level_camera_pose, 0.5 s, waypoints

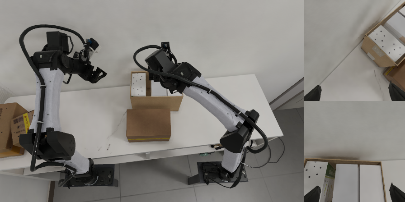R 64 619 480, 1 65 76, 100 -7 4, 90. L -225 611 473, 43 75 50, 77 -1 -64, 91. Camera 920, 1 89 46, 100 -2 0
R516655370501565576600493504090 L444653368543575550577499436091

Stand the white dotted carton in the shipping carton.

R517651370500562578600495503092 L444653368543575550577498436092
